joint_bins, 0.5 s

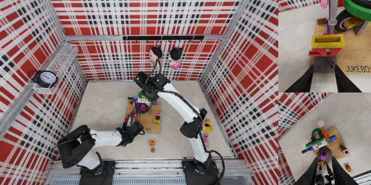R joints 48 123 143 -91 25 79, 355 -18 276, 50 -7 -86, -51 -83 -23, 36. L joints -55 84 31 -2 -38 -32, 259 113 66, 76 -1 -65, -12 -98 -12, 54. Camera -126 56 880, 64 0 -77, -1 -100 0

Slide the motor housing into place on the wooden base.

128 128 128 128 128 128 100 126 145 121 150 120 132 145
